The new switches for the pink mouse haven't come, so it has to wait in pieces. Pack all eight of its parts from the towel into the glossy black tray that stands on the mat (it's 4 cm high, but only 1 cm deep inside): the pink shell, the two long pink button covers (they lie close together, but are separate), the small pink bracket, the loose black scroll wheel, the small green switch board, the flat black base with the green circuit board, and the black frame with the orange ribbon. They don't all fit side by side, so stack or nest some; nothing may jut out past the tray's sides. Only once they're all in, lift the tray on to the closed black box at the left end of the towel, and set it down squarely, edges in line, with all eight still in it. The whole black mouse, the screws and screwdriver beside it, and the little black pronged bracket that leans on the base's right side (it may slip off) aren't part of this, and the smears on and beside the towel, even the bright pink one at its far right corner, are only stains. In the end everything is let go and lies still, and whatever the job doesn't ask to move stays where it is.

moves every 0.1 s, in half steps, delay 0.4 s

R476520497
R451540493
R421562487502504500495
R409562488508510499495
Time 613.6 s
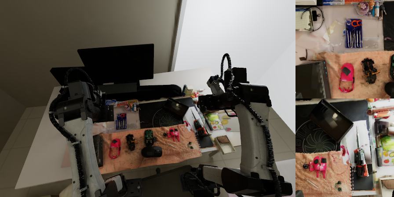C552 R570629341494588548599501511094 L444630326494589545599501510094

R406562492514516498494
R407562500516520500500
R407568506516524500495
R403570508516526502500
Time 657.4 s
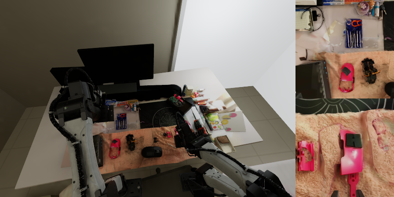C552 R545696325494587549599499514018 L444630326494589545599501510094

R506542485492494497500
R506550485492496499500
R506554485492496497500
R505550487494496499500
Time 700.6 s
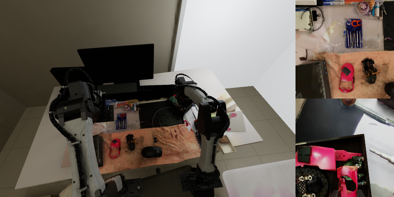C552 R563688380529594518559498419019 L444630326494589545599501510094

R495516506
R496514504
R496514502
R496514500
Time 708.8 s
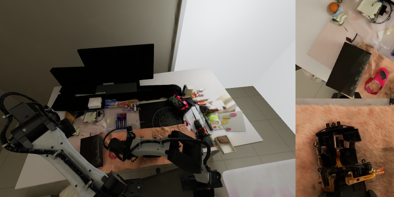C552 R476693318494589546599498516042 L410630304470589534577501564017

R603470594506474501490
R590464596509472507490
R581454603513470511490
R581452605515470512490
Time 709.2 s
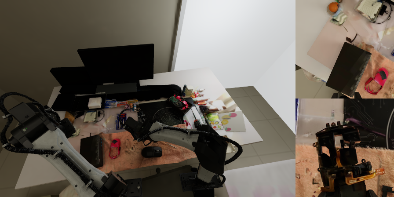C552 R495683334494589545598497519042 L410630304470589534577501564017

R581454605515468512490
R581456603515468510490
R581456605515468510490
R579458609515468508490
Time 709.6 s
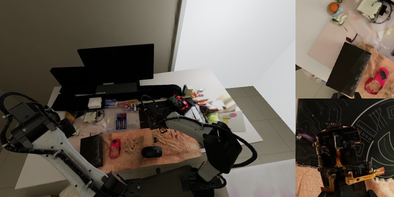C552 R514684349492591541596497526042 L410630304470589534577501564017

R576458619517468508490
R575458621517468508490
R576472615517468506490
R575488607515468506490
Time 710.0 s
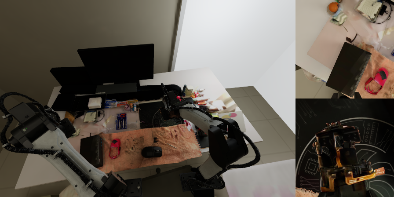C552 R532684364487591540594499534042 L410630304470589534577501564017

R555500582512472503490
R539502565510476503490
R512484541512482503490
R497470528512486503490
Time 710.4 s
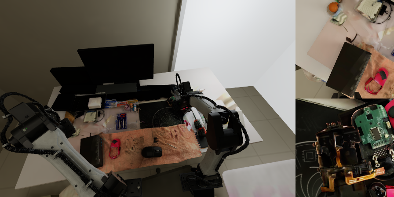C552 R548686381481589541591500542042 L410630304470589534577501564017

R492468519512492503490
R492468519510494503490
R494468519510496503490
R496468520510498503490
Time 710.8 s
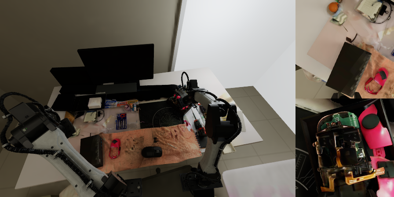C552 R554690387477589539587501549042 L410630304470589534577501564017

R496472516508498503490
R497480510
R500486504
R500492502
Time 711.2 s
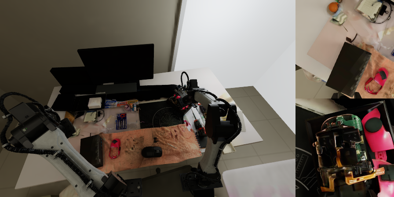C552 R553689388476588540586500551042 L410630304470589534577501564017

R502494500
R502494500
R502496500
R502496498
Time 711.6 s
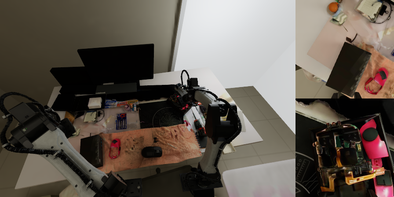C552 R553687389474587542585500552042 L410630304470589534577501564017

R502496498
R502496498
R502496498
hold
R500496500
R500496500
R500496500
R500496500
R500496500
R500496500
hold
R500506500
R500516500502502500490
R500524500
R500532500
R500534500
R500534500
R500528500
R500528498
R500528498
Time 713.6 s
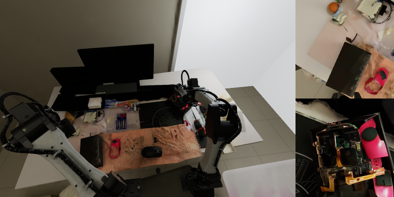C552 R553688389475587542586500552042 L410630304470589534577501564017

R500526498
R500528496
R500528496
R500524496498502500514
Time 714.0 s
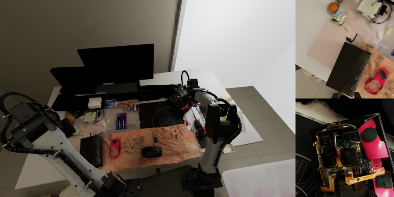C552 R553688390475587543586499552042 L410630304470589534577501564017

R500516500500502500508
R500510502500502500505
R500510500
R500510500
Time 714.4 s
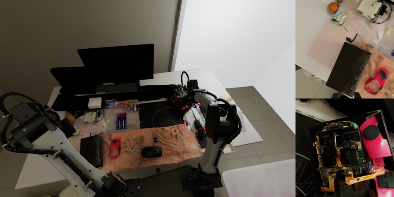C552 R553690389475587543586500552044 L410630304470589534577501564017

R500510498
R500510498
R500486496
R500462496
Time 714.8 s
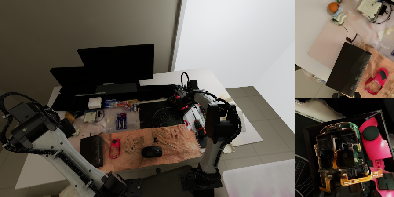C552 R553690389475586544586499552050 L410630304470589534577501564017

R496424496
R494386495
R463382474502504500500
R434394443500510500500
R399422409498514502500
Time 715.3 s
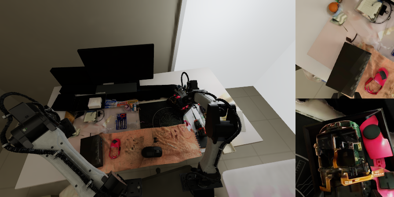C552 R553689389475587542586500551050 L410630304470589534577501564017

R385446395498518502500
R389470391496524502500
R398476404498530500500
R402474417504534500500
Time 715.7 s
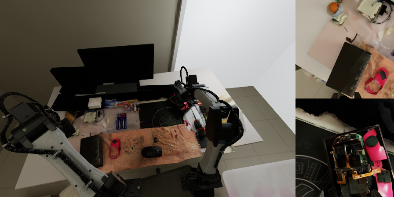C552 R543676386474586544587501550050 L410630304470589534577501564017

R404470423508536501500
R405472425510538503500
R405474427512538505500
R407480430512538505506
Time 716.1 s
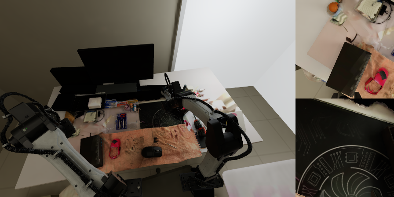C552 R522677367476589539589504546050 L410630304470589534577501564017

R407484430512538505506
R405490431512538505507
R402498435510540503500
R398502439508540503506
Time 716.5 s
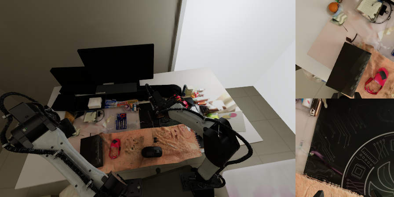C552 R502678352480589540593504537052 L410630304470589534577501564017

R398498437508538503500
R405496433508538501506
R407498432508538499500
R411500432508536497506
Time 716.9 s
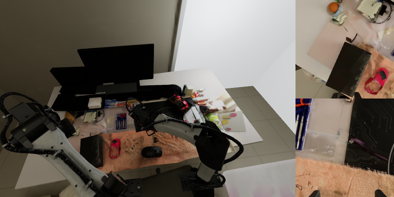C552 R483681337482588543596506527060 L410630304470589534577501564017

R419504433506534497500
R430508438507532495505
R440510441507532493500
R468522462507528491500
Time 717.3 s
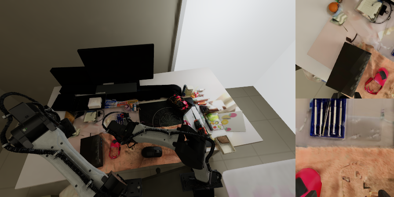C552 R461684323484588545598510515067 L410630304470589534577501564017

R494534479507524489500
R522524498508518485500
R525504511509512487500
R521484514511508491500
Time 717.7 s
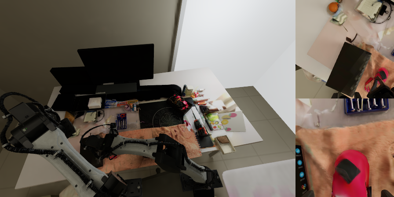C552 R444688311485587546599515504071 L410630304470589534577501564017

R517480512511504491500
R517482512511504491500
R517482512511502491500
R517486512509502491500
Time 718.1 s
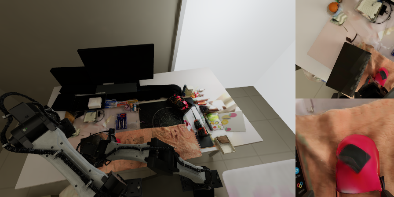C552 R444694309490588546599512498071 L410630304470589534577501564017

R515492508505502492500
R510496505503500494500
R506500501
R502504498
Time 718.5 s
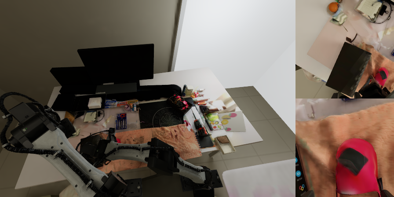C552 R445692311492587549599511497071 L410630304470589534577501564017

hold
hold
hold
hold
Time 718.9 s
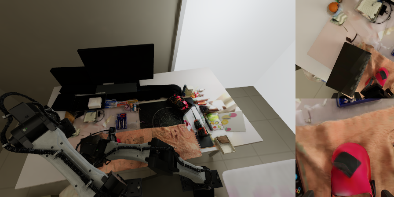C552 R447691311494586550600509497071 L410630304470589534577501564017

R502508504
R505512507
R503512506
R504512504
R502520504
R501532506
R499540506
R495540506
R495538506
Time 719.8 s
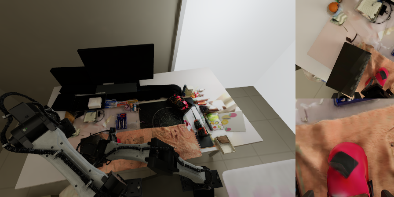C552 R447692311496586550600507497071 L410630304470589534577501564017

R497536506
R497526506
R495518506
R497514506
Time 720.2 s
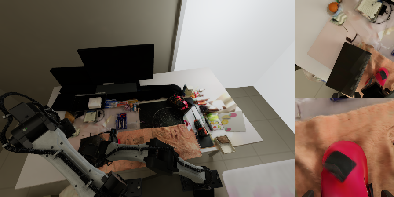C552 R448697311496586550600507497071 L410630304470589534577501564017

R499512506
R500514504
R502514504
R502510504
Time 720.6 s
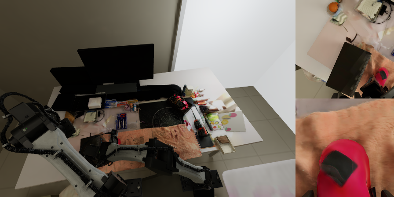C552 R448698311495586550600508497071 L410630304470589534577501564017

R500506502
hold
hold
hold
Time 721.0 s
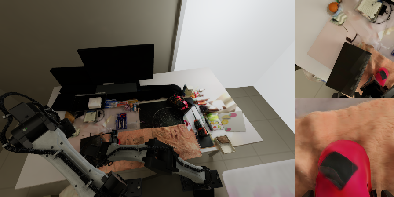C552 R448700312495586550600507496071 L410630304470589534577501564017

hold
R498500498498500502474
R498500498498500502474
R496500496498500504485
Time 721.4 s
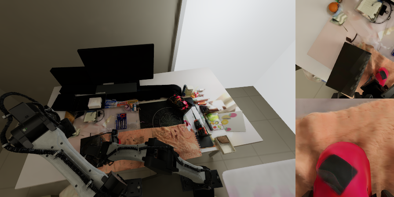C552 R448700312495586550600508497071 L410630304470589534577501564017

R495500493498500504489
R497500494496500504489
R497500494496500504489
R497480494
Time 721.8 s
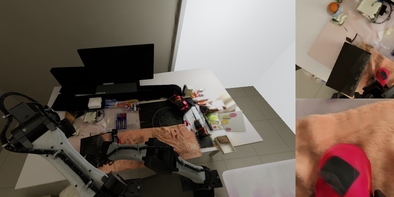C552 R448700313495586551600507497057 L410630304470589534577501564017

R497460494
R508436503496498504490
R515410512495494506490
R541382533495488508490
R565356551495484510490
R591358570497480512490 L521504514500508500500
R594374583496476516490 L543510529500516500500
R599414585497472514490 L579518553502532500500
R595442587497468514490 L606524566502540500500
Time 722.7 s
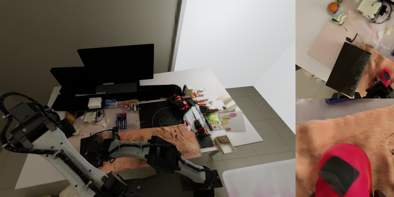C552 R454693316495588548600506500057 L410630304470589534577501564017

R593458585498466516490 L617522573506544503500
R587458586500464518490 L615520575508542505500
R581450587502462520490 L611524572508542505500
R577444591504460523490 L609528570510540505500
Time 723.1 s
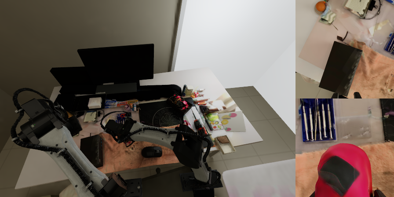C552 R474682331490590543599509506057 L421633311478590538586500550017

R579446589504458523490 L609532568510540505500
R583450585504458521490 L612534564512540505500
R584452583504458521490 L614536563513540505500
R582452581506456521490 L616540561513540505500
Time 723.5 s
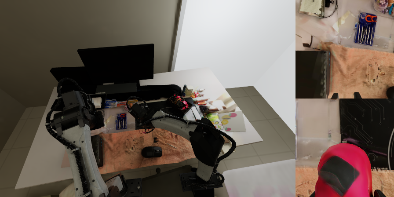C552 R494682346483591537598512515057 L443638323492590543598498522017

R582450583506456521490 L618544559514540503500
R579450589506456519490 L620548559514542503500
R581460589502456516490 L620556559512542501500
R584472581498456514490 L624560560510544501500
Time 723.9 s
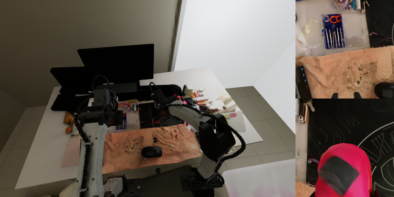C552 R514682362475591532595518524057 L464645330505589544600498494017

R583476571495458513490 L627560558512546501500
R581476565495458513490 L631558556512548501500
R571490554495460513490 L618550547512544499500
R564506541493464513490 L602540541512538497500
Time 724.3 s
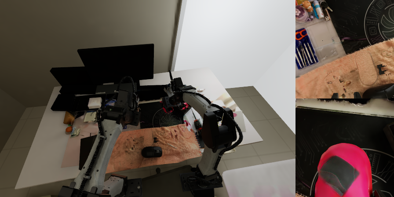C552 R532678379466589529590523536057 L484653336516589543595498469017

R548514525491468513490 L565522529510526497500
R535514516491472513490 L538510520508516497500
R510498499495478513490 L521504514508508497500
R491482487497484514490 L515502510506506497500
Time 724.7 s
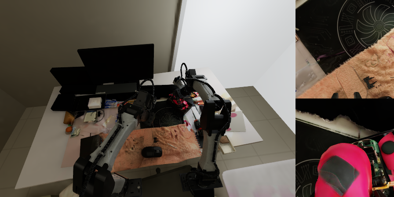C552 R549680395460588524584525548057 L502662342525588540586499449017

R482472482497490512490 L515504508504506498500
R479470490499492512490 L513506505502506498500
R481470494501494510490 L512508503
R482470496501496510490 L508508501
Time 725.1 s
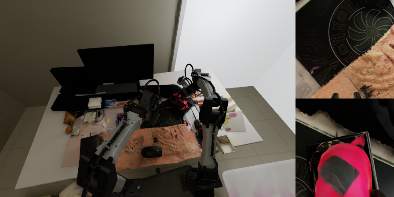C552 R555686398457589517579528554057 L505663344527587541583500445017

R485480494499496508490 L504508498
R490486495499498506490 L500506498
R494494497 L500504498
hold
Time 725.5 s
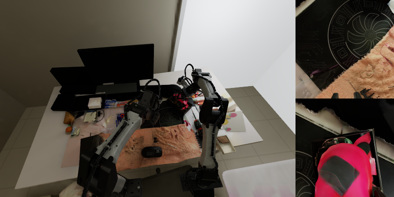C552 R554684397455588516577530556057 L506663345529586542582500443017

hold
hold
hold
R498514498
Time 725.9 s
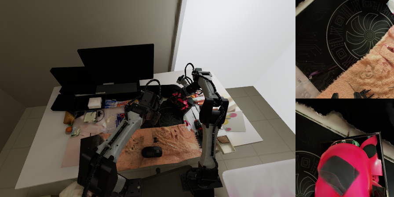C552 R553682397452586516576532556057 L507663345529586542582500443017

R496528496
R496540496
R498536500
R499520510508500499490
R499512510510500497490
R499504510510500497490
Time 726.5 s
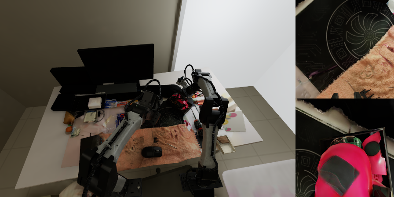C552 R553686394452587512576535555057 L507663345529586542582500443017

R499500506508500499490
R500498504506500497490
R502498504507500495490
R502498502507500495490
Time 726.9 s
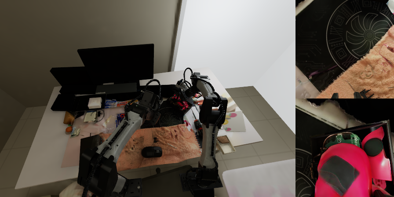C552 R553690395451586513576535555057 L507663345529586542582500442017

R502498502507500495490
R502496502505500494514
R502496502502500496510
R502496502502502496507
